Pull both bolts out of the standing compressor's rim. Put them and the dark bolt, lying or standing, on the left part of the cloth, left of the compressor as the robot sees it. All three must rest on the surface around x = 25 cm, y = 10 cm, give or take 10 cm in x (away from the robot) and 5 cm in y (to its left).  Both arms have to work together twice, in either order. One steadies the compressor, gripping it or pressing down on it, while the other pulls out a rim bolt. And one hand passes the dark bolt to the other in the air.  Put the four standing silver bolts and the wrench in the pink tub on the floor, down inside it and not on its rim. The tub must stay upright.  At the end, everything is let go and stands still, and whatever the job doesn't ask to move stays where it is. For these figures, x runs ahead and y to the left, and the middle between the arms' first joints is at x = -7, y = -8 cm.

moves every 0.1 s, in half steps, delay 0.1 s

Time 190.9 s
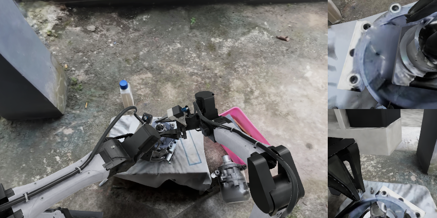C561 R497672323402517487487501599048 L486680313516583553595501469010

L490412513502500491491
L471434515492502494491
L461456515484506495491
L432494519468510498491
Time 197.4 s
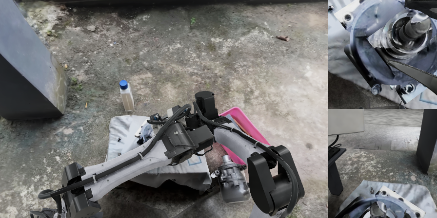C561 R497672323402517487487501599048 L502673305482591536590500545030

L489498504
L489498504
L489498504
L492498504
L495498504
L495500504
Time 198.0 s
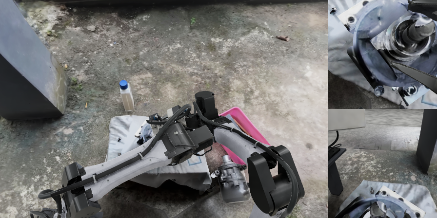C561 R497672323402517487487501599048 L501672305480591537589501545030

L496500502
L496500502
L496500502
hold
L496500502
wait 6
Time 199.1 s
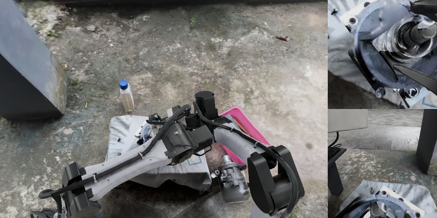C561 R497672323402517487487501599048 L501673305479591537589502545030

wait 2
L493496502502500494500
L485494506505498491500
L485498506505500491500
L491496505506500489500
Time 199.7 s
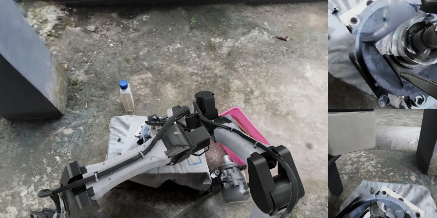C561 R497672323402517487487501599048 L499676306478591536588503547030

L496498505505502491500
L498500503502502494500
L498494503
L502488501502504494500
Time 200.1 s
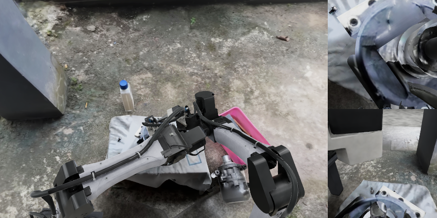C561 R497672323402517487487501599048 L498679307479591537588501548030

L503484500502504494500
L503480500502504494500
L507494498500506497500
L509508495498506503500
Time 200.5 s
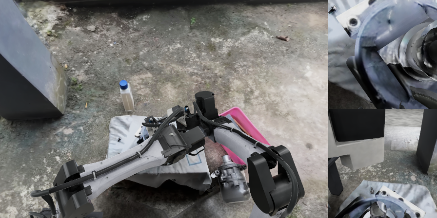C561 R497672323402517487487501599048 L498680307479591537588501548030

L509508495498506503500
L509508495499506502500
L511508496499506502500
L509508495499506502500
L509506495499506502500
L509506495499506502500
L509506495499506502500
L509506495499506502500
L508506496499506502500
L507506498
L506506499
L504506498
L504506498
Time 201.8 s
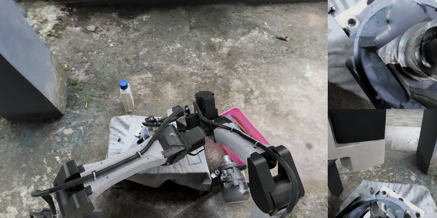C561 R497672323402517487487501599048 L498680307479591537588501547030

L504506498
L504506498
L504506498
L504504498
L502504497
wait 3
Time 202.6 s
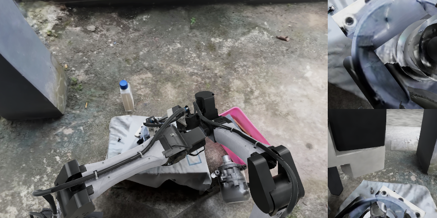C561 R497672323402517487487501599048 L498681307479591537589502546030

L503500500498500499470
L503498500498500499470
L501500498500500500491
L500498497500500500492
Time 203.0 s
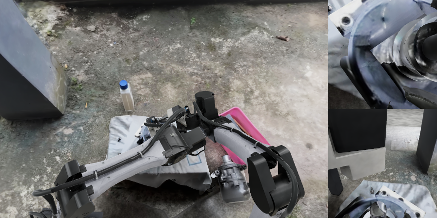C561 R497672323402517487487501599048 L499681307480591537589501546009

L498498499499500502492
L497500498499500502492
L500498497
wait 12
L503480502500500497492
L505460506501498493492
L495432506501498486492
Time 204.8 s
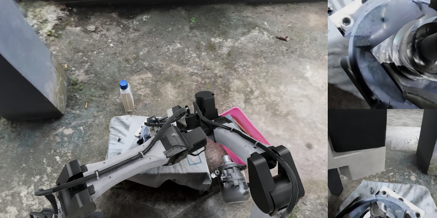C561 R497672323402517487487501599048 L499680307478590537589503546009

L485410506503496477492
L463434499496496466492
L438452498491496460492
L405490492482504455492
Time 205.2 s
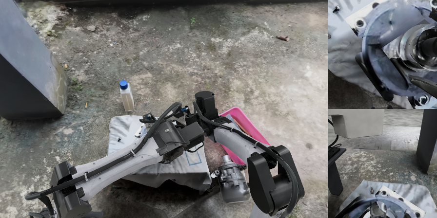C561 R497672323402517487487501599048 L497674306482592534589501546009

L390526488476516456492
L395552502470536477492
L413560518468552495492
L437552552472570501492
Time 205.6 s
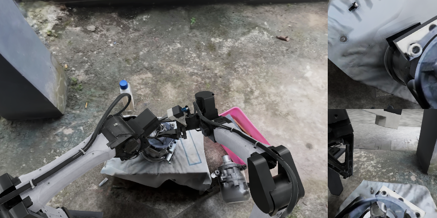C561 R497672323402517487487501599048 L476678307501598521588490546009

L443546577474578500492
L446554600478584493492
L451554612483588482492
L466556605487588487492
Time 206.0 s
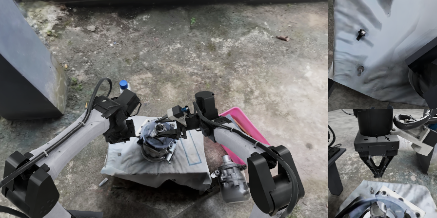C561 R497672323402517487487501599048 L464688319503600502598497518009

L481556597491588498492
L500552576496580505492
L507548563501570508492
L501540544502550507492
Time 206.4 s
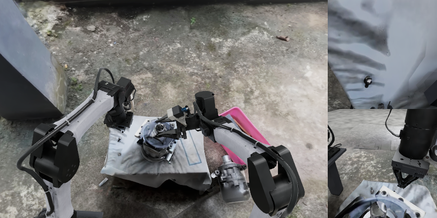C561 R497672323402517487487501599048 L461699333502600491598496480009

L498536532505536506492
L495536516504522505492
L495540509502514504492
L494542508503508502492
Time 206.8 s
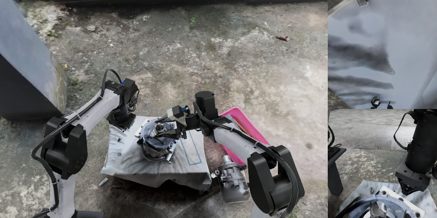C561 R497672323402517487487501599048 L461705335497599488593499464009

L489546504
L489534504
L492520504
L495512506
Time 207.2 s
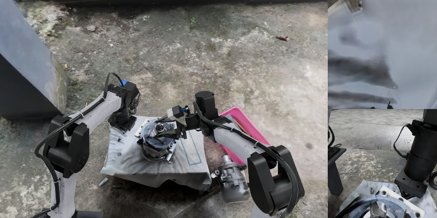C561 R497672323402517487487501599048 L461710335496599489592499461009

L495510506
L494510508
L494510508
L495510506
L495510506
L495510506
L494510508
L494510508
L495508504
L496508502
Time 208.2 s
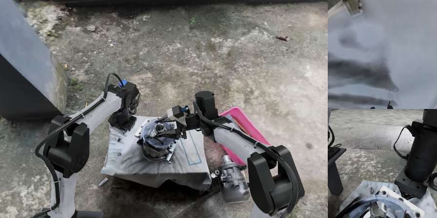C561 R497672323402517487487501599048 L461711336496599489592500461009

L496508502
L498506503
L496506505
L496504505
L496504505
L496504505
L496504505
L496506505
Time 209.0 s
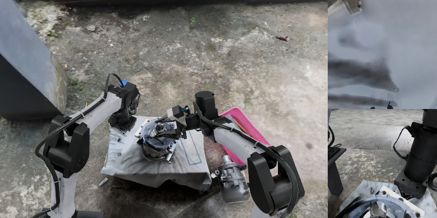C561 R497672323402517487487501599048 L461711336496599489592500461009

L498504503
hold
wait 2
L499502502500498500514
L499502502500498500514
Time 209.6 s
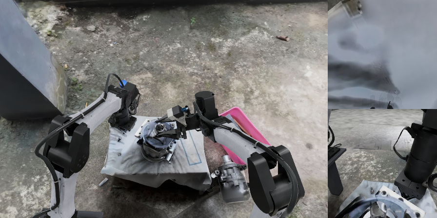C561 R497672323402517487487501599048 L461712336496599490592500460010

L499502502500498500511
hold
hold
hold
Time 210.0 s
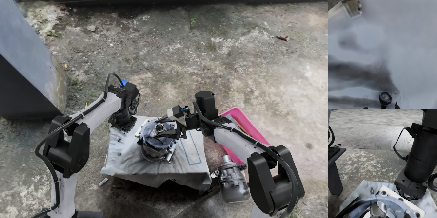C561 R497672323402517487487501599048 L461712336496599490592500460022

R502504501500500500520 L503468510507498498500
R502502501500500500520 L507432521515498494500
R518470506509502502518 L505408519515500494500
R529410515526496512500 L507388518515500494500
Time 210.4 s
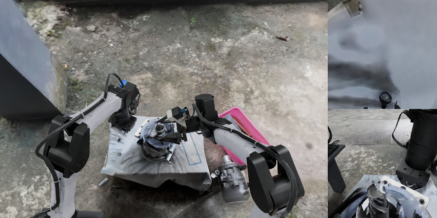C561 R498676322403521489491507599066 L461711336496599490592500460022

R553390516532496515500 L503378510515498494500
R562370515545492520500 L500376503516498492500
R569362505553492523500 L495380491516498492500
R572364495556494526500 L491386483515500494500
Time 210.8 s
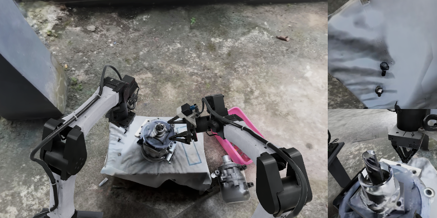C561 R510676323404527493499520598067 L460699335496599489592500460022

R561360497559494525500 L493410489515500494500
R551358499558492523500 L497434500515498494500
R513388510548482517500 L498472499505498496500
R480414525544474512500 L496498495497498500500
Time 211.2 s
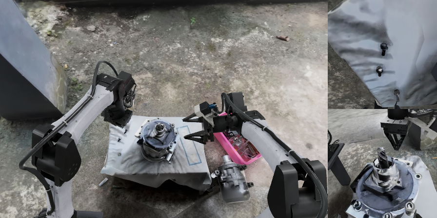C561 R522668321404527498503518598068 L459691333496600492592500460022

R460436532544470509500 L496498495
R453460532541470506500 L496498495
R459456524543476510500 L496498495
R470446522545484517500 L496498495
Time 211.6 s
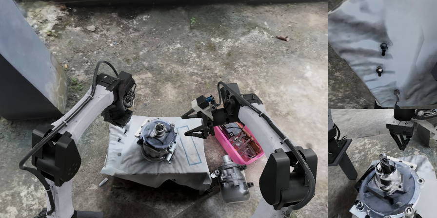C561 R520666323406532488494519598068 L459691333496600492592500460022

R484448518538490519500 L496496495
R489452514528494519500 L496496495
R489452514525494520500 L496498495
R485452513525494520500 L496498495
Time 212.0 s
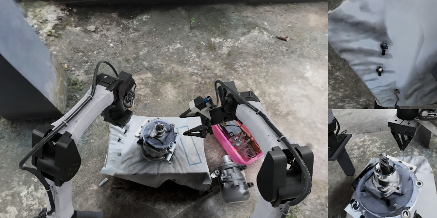C561 R519667324407533487492514599068 L459691333496600491592500460022

R483452512525492520500 L496498495
R484452511525492520500 L496498495
R483450512525492520500 L498496496
R485450513525494520500 L498496496
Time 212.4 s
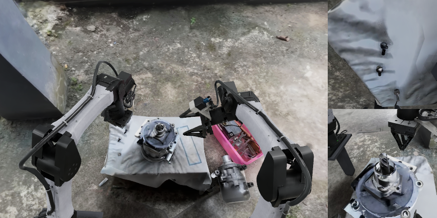C561 R519667324407533487491513599068 L459691333496600491592500460022

R483450515525494520500 L498496496
R483450512522494520500 L497496498
R483450512522494520500 L497496498
R483450512522494520500 L497496498
R483450512522494520500 L497496498
R483452512522494520500 L497496498
R483450512522494520500
